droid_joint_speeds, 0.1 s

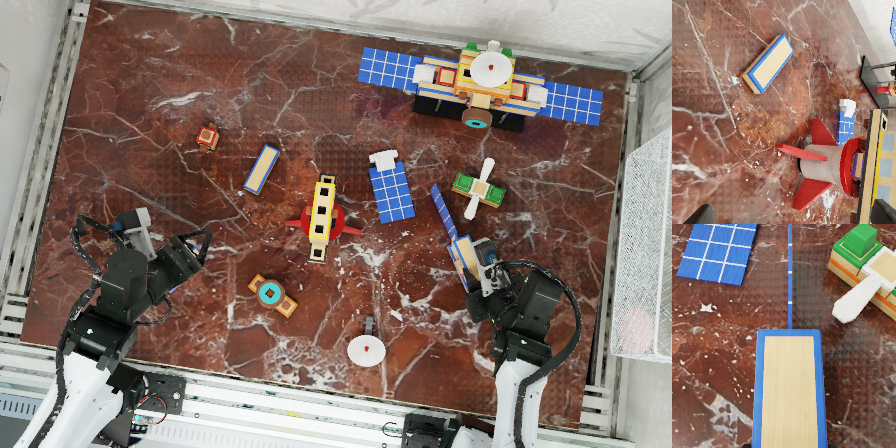R joints -13 72 32 -15 -29 -34, 303 -287 85, 60 37 -71, 52 -85 0, 31. L joints -14 47 30 -19 11 -60, 268 203 159, 72 -38 -57, 30 -58 76, 69. Camera 126 -62 1361, 17 3 -98, 15 -99 0

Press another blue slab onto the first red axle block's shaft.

[0.00, -0.01, 0.01, -0.01, 0.00, 0.00, 1.00, 0.00, 0.00, 0.00, 0.00, 0.00, 0.00, 0.26]
